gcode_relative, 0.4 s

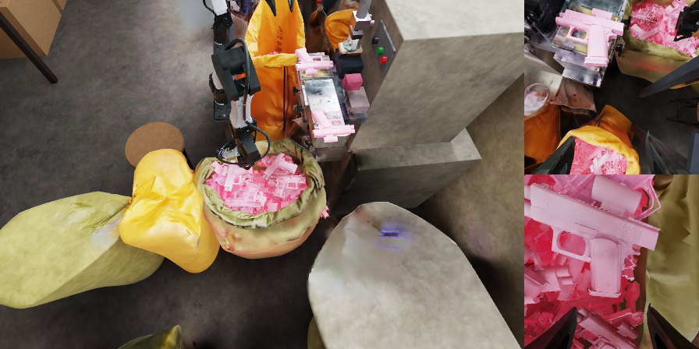R 68 -358 -218, 1 -1 -100, -7 100 -1, 64. L 255 103 122, 17 -59 -79, -96 -29 1, 64. Camera 91 -946 811, 3 45 -89, 100 -8 0

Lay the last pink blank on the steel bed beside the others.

T1 G91 G1 X-4.2 Y-7.6 Z-30.8 A1.9 B0.5 C-1.2 S64.4
T2 G91 G1 X0.0 Y0.0 Z0.0 A0.0 B0.0 C0.0 S64.4
